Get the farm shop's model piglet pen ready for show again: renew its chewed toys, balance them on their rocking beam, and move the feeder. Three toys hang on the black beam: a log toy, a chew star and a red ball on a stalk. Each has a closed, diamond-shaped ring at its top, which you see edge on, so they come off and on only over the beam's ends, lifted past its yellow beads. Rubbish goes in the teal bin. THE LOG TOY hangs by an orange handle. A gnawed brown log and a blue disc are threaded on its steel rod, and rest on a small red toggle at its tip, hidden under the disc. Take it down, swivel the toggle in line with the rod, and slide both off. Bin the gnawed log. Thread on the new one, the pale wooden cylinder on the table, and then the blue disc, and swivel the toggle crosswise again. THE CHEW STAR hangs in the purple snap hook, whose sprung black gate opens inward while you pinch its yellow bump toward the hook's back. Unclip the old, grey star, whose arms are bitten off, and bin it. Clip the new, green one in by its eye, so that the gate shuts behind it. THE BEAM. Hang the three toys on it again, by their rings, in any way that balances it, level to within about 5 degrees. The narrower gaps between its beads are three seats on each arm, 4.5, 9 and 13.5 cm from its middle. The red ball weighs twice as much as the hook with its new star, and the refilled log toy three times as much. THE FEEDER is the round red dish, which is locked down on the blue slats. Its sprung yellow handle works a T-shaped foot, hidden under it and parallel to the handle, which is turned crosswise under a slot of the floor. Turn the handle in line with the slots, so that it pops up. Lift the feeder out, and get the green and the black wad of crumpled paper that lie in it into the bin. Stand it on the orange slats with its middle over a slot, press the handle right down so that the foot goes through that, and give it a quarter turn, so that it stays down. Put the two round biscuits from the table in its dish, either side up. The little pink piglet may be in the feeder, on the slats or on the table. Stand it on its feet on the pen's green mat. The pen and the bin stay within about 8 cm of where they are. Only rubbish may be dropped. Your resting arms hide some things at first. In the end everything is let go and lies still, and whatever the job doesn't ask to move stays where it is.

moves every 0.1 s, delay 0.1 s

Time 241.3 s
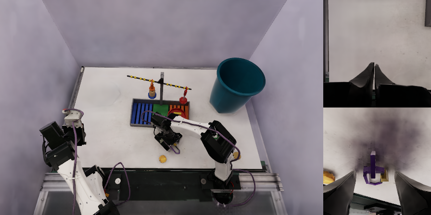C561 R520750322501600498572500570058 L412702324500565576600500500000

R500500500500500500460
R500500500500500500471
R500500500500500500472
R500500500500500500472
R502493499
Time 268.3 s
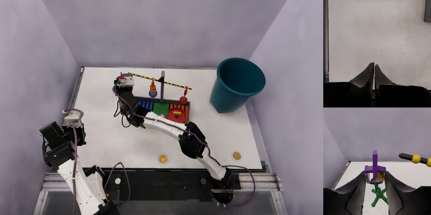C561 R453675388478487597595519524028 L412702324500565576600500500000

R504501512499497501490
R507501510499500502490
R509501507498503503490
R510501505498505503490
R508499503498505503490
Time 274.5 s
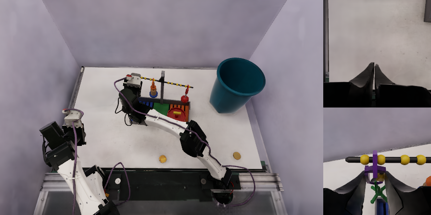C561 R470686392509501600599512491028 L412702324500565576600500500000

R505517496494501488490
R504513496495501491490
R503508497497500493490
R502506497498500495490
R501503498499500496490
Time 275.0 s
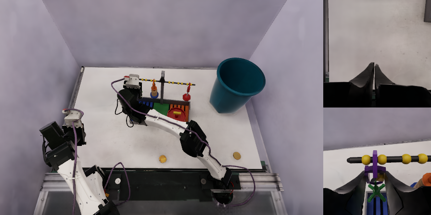C561 R471690391510506599599502490028 L412702324500565576600500500000

R501503498499500497490
R501503498499500497490
R501503498499500497490
R501503498499500497490
R501502498
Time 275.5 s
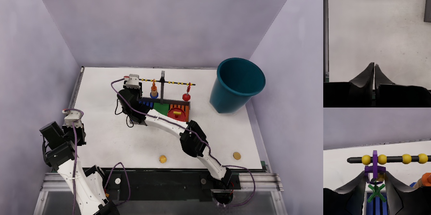C561 R471691391510506599599501490028 L412702324500565576600500500000

R501502498
R501501498
hold
hold
hold
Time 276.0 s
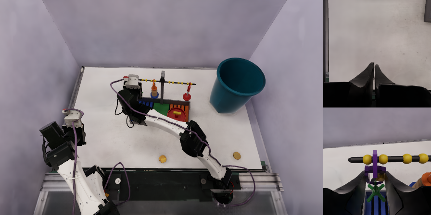C561 R471691390510507599600499490028 L412702324500565576600500500000

hold
R500498500
R500497500
R500497500
R500497500
R500497500
R500497500
R500497500500500501531 L500500500500500500540
R500498501500500501530 L500500500500500500540
R500497500500500501528 L500500500500500500540
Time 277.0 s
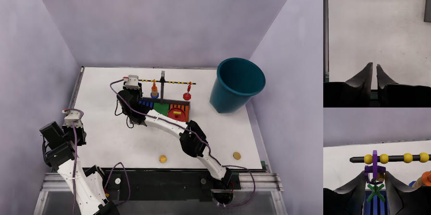C561 R471692390510507599599498490042 L412702324500565576600500500021

R500496501 L500500500500500500527
R500496501 L500500500500500500523
R500496501 L500500500500500500513
R500495502
R500496501
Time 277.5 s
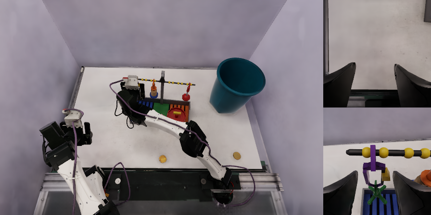C561 R471692390510507599599497490057 L412702324500565576600500500064

R500496501
R502499496501503502500
R503501490501506502500
R503502482501508502500
R501504474500509502500
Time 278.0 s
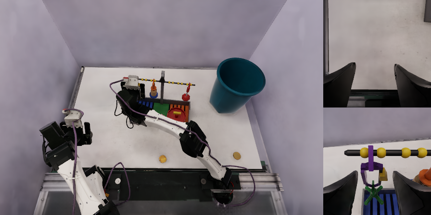C561 R472692389512507599599499488057 L412702324500565576600500500064

R498507466500507501500 L506502498499505500500
R498509460499505501500 L513505497498510500500
R512510459498503501500 L529510493497521501500
R526514460495501499500 L545516490497531501500
R549516465492500498500 L559522488496540501500
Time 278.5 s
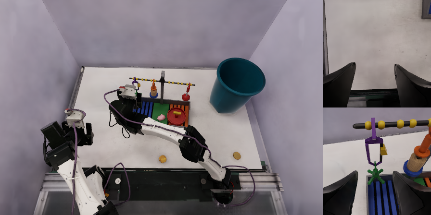C561 R470693375515508599599501485057 L415702324505566575600502491064

R562514470490499499500 L566526485496544501500
R571516473488499499500 L569527484496547501500
R572518475487497499500 L568526485497547501500
R572524476486497497500 L567526485498547501500
R571530475485496495500 L567524487500546500500
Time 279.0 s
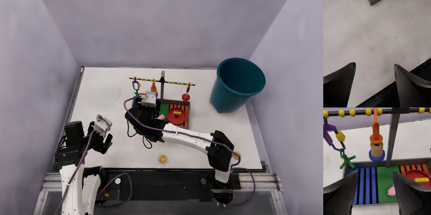C561 R493691362513517598599502486057 L440710319543569558578503438064

R569532474485496494500 L567523490502546499500
R568532473484495494500 L568522491503547498500
R569531472484495494500 L569521491504547497500
R569531472484495494500 L570520490504548496500
R569532471483494493500 L570520488504549495500
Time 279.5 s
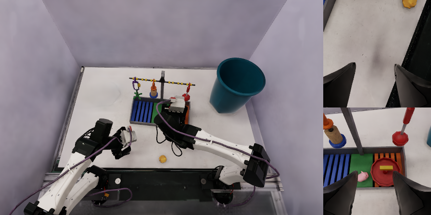C561 R521692352509530595599502490057 L466720312567571520527501404064

R567534470482494492500 L570520487504550493500
R566535469481492491500 L569519485503550492500
R565536468480491490500 L571513486503550489500
R563537467480488489500 L569508488503547488500
R560537467479486489500 L565507488501544488500
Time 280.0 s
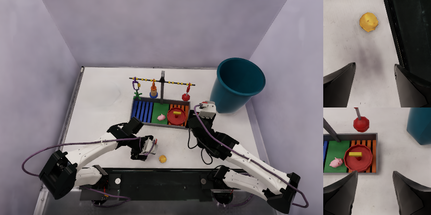C561 R548693342505541591600505492057 L490733305565572474468495405064

R556537467479484489500 L549504489500533490500
R553537468479482489500 L535501490498523492500
R550535469480480490500 L516497489497514495500
R547534471480479491500 L505495490496508497500
R542531475481480495500 L501495490496505498500
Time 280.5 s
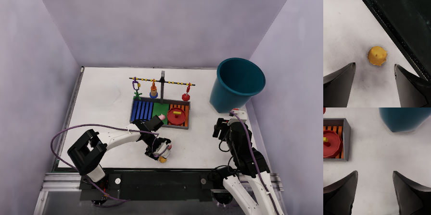C561 R578695330507550586600501492057 L506737305559568456439501421064

R536524479484480499500 L499496490496504499500
R523515488489482502500 L499496490495503499500
R516508497493485503500 L499496490495503500500
R501507504496485503500 L499496491496502500500
R496506505498487502500 L500497494497502500500
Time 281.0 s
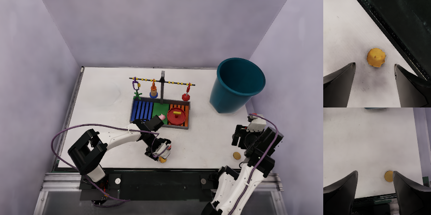C561 R597701321509564576599497490057 L506736304558566453437500422064

R495504506499490502500 L500499496
R496504506499492502500
R498504506499494502500
R499504506499495503500
R500504505499496503500
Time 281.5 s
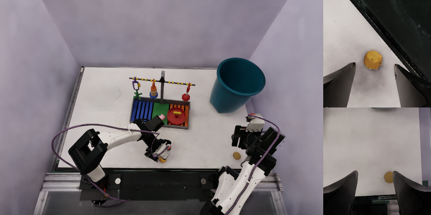C561 R596701321504564577600497498057 L506735302557565450436498423064

R500503504499498502500
R500501502
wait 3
L503505502501499499500
L506509503502499498500
L508518503
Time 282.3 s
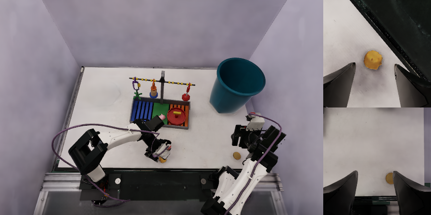C561 R596702322500565576600500500057 L506736302558565451436499423064

L509527502
L505532499
L502533497499498502500
L500525497
L499519498499498502500
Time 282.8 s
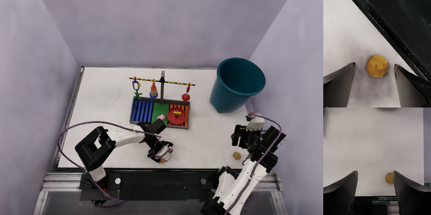C561 R596702322501565576600499500057 L509744302558565450435500424064

L498513498
L496510499499498502500
L496508498499498502500
L495507498499498502500
L495507498499498502500
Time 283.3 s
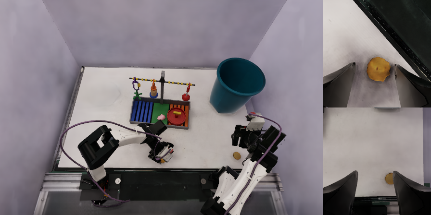C561 R596702322501565576600499500057 L510746302558565450435501424064

L495507498499498502500
L495506498499498502500
L497504499
L498502501
hold
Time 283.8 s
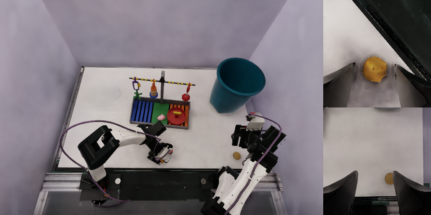C561 R596702322501565576600499500057 L509748301558565450436498423064

hold
hold
L499500501501500500460
L499500501501500500460
L500500501501500500460
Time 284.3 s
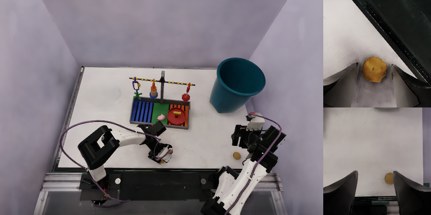C561 R596702322501565576600499500057 L509748301558564450436498423053

L500500502502500500460
L500500502502500500460
L500500502502500500460
L498493501501500501490
L497486499500500502490
L498478501501500501490
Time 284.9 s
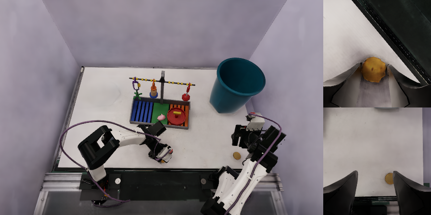C561 R596702322501565576600499500057 L509748301558564450436497423040

L501471502502500500490
L504471503
L506475503501501497490
L504482501
L503486500
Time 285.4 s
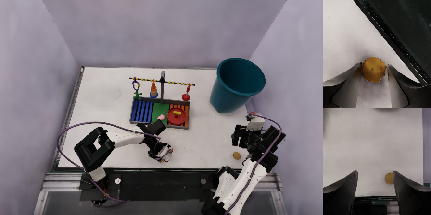C561 R596702322501565576600499500057 L508744302557566452437498423040

L504486500
L505486500
L505487501501501497490
L503491499
L502494498
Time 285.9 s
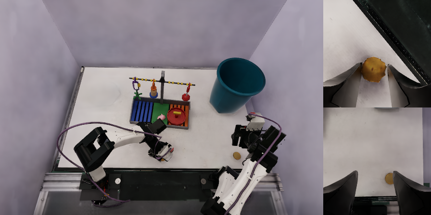C561 R596702322501565576600499500057 L508742302557566451436498423040

L501496499
L501499499
L501499498
L502499499
L502499499
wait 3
L501498505499496502490
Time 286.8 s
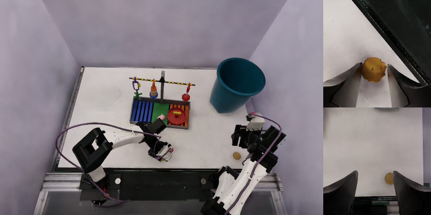C561 R596702322501565576600499500057 L508741302557566452436499423040

L500497511500492504490
L502490526502483508490
L502485539503474512490
L504479557505464513490
L505476571507456513490
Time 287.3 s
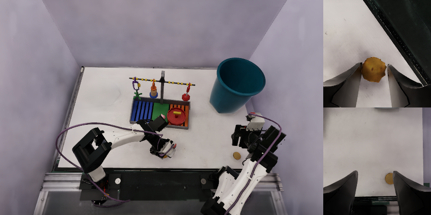C561 R596702322501565576600499500057 L511736307560568458445498417040

L503480577506450510490
L504483579506448507490
L506488580505446503490
L508489582505446499490
L510493583505446495490
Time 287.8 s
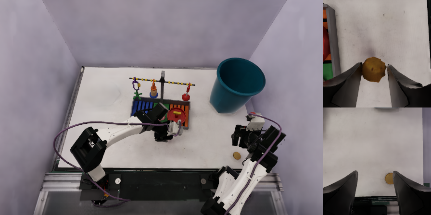C561 R596702322501565576600499500057 L514728329567574494492499400040

L509500583504446492490
L507509576503450491490
L505512569503455491490
L503510555504465493490
L501509543504474495490
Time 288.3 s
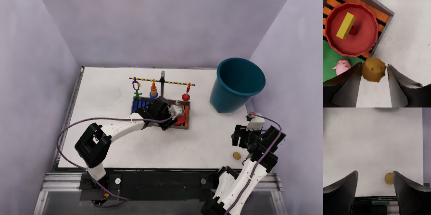C561 R596702322501565576600499500057 L518727348566570526537499407040

L499507533504482497490
L498505527504486498490
L497505523504489499490
L497505522504490499490
L497505521504491499490
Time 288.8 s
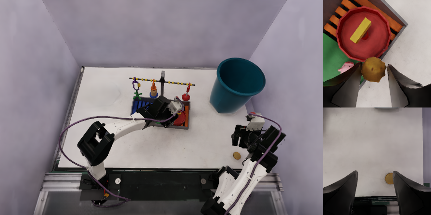C561 R596702322501565576600499500057 L519728354564568536551497414040

L497506520504491500490
L497506518503492500490
L497504512503495500490
L499500507502497500490
L500498503
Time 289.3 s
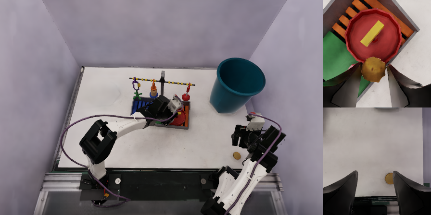C561 R596702322501565576600499500057 L518730359562567542557499418040

hold
L500500498
L500500497
L500500497
L500500497
L500500497
L500500497
L500500497
L500500498
hold
L503502501
L506504503
L511508506
L515511509
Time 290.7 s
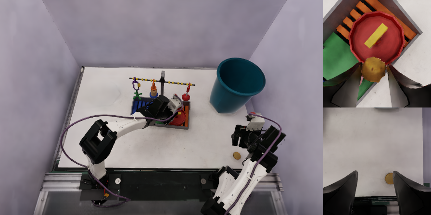C561 R596702322501565576600499500057 L518730360561566544558500419040

L518514510
L519513509
L516511507
L513509507502500497490
L508509506502499497490
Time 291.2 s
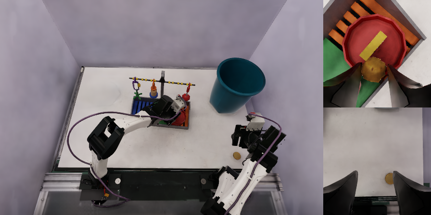C561 R596702322501565576600499500057 L522735362560568542557500418040

L506509505502499498490
L504510502
L502511500
L502511500
L502510500
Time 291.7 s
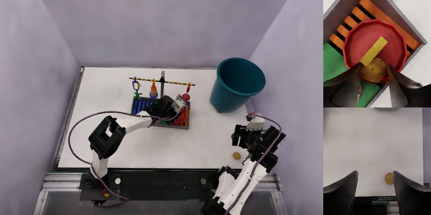C561 R596702322501565576600499500057 L523736363561566543557500418040

L502510500
L502509500
L502505500
L502501500
L501498500
L501498500
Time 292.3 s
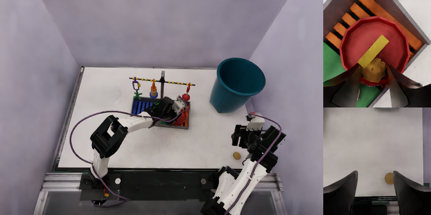C561 R596702322501565576600499500057 L524739363561567543558500419040

L501498500
L501498500
L501498500
L501498500
L501498500
L501498500
L501498500
R500500500500500500507 L501498500500500499514
R500500500500500500507 L501498500500500499507
R500500500500500500505 L501498500500500499507
hold
L496502498
L496503498
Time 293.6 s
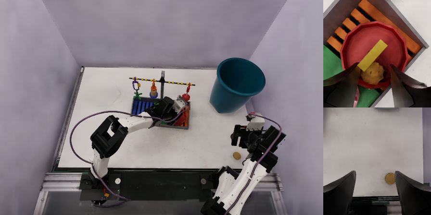C561 R596702322501565576600499500064 L525738364562565544558500419047

L496503498
R502503498498505502500 L494498497498500502500
R504506496495510504500 L493493495498500503500
R508513493490519507500 L485484490498500503500
R511519490486527510500 L479473485
R515526487482535512500 L464465481500497500500
R518531485480542513500 L453462476501494500500
